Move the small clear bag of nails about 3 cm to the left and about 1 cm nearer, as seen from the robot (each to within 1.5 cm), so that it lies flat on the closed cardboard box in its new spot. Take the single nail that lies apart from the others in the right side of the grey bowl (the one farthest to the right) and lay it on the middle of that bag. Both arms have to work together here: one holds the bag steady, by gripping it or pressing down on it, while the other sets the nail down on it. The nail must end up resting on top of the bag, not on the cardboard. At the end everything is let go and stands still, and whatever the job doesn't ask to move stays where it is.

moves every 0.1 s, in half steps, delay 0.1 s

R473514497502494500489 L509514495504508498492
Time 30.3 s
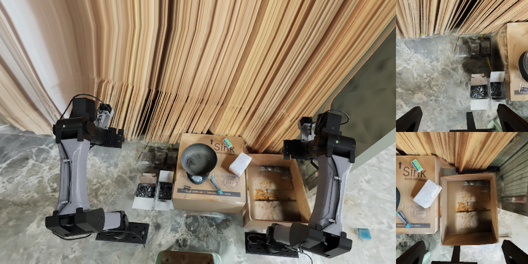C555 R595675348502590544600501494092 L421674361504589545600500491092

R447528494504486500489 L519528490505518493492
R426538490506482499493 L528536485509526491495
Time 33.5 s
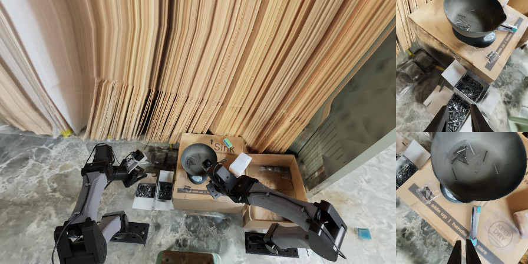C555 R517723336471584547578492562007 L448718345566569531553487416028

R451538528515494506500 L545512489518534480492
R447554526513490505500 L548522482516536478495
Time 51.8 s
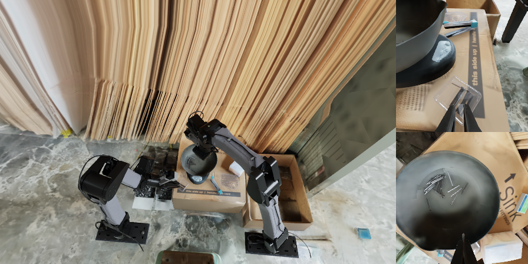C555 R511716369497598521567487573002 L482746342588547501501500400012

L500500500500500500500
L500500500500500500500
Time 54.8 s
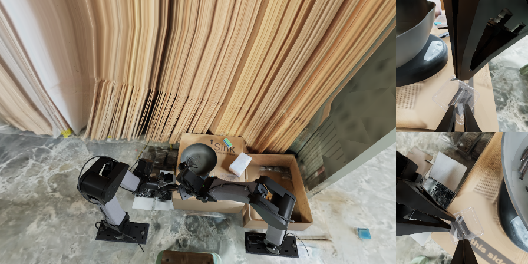C555 R488741338461584538586518548002 L481746339589546500500501400012

R485498510507504507500
R485496512507504507500
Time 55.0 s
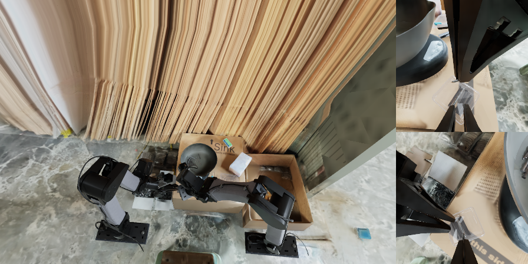C555 R487741338461584539586518548002 L481746339589546500500501400012

R487496512505504507500
R487496510505504506500
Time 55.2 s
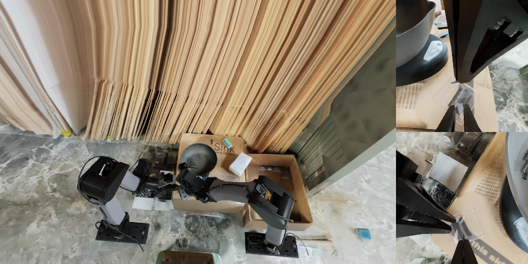C555 R487741338460583539586518548002 L481746339589546500500501400012

R491498509505504506500
R493496507
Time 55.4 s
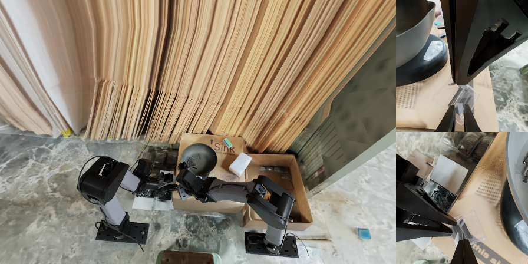C555 R486741339460582540586519548002 L481746339589546500500501400012

R496496504
hold
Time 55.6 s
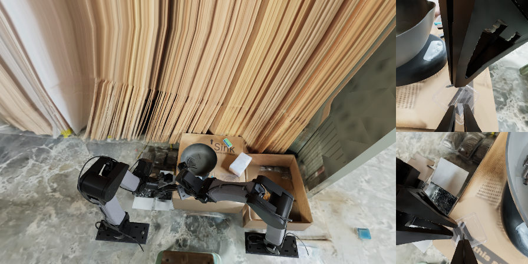C555 R485740339459581542586519547002 L481746339589546500500501400012

hold
hold
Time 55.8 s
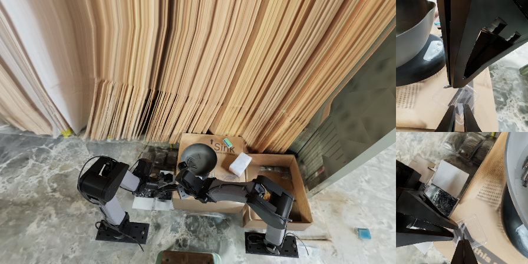C555 R485740339459581542586520547002 L481746339589546500500501400012

hold
R496512502
R493522505498500498500
R493528505
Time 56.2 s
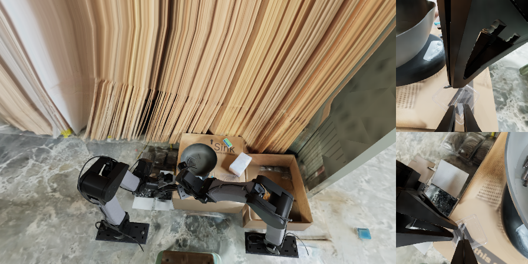C555 R485742340459581542586519547002 L481746339589546500500501400012

R494524505
R493508505
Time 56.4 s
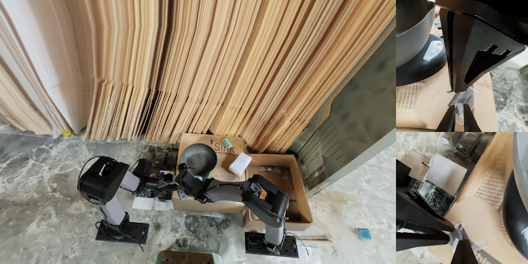C555 R486745339461583541587518547002 L481746339589546500500501400012

R493502505
R496502502
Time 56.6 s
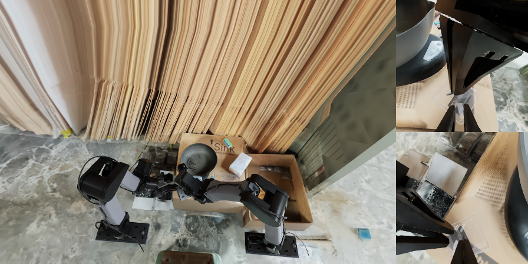C555 R485745340460582541586519547002 L481746339589546500500501400012

R498504502
R500504500
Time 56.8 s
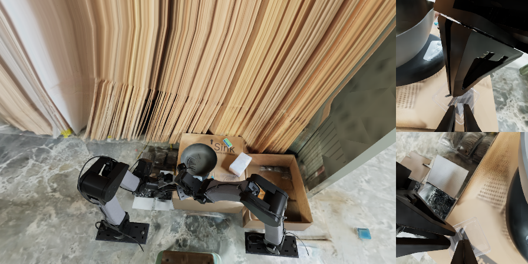C555 R485745340460582541586519547002 L481746339589546500500501400012

hold
R500504500500500500509
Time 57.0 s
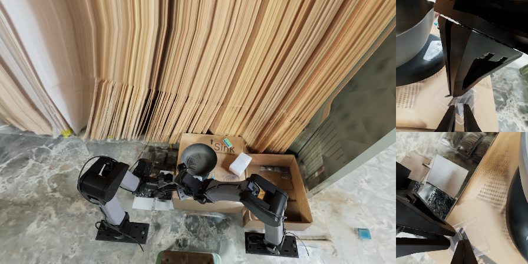C555 R485745340460581541586519547002 L481746339589546500500501400012

R500504500500500500509
R500502500500500500507
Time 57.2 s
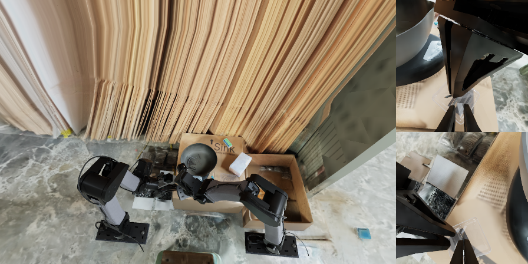C555 R485745340459581542586519547009 L481746339589546500500501400012

hold
hold
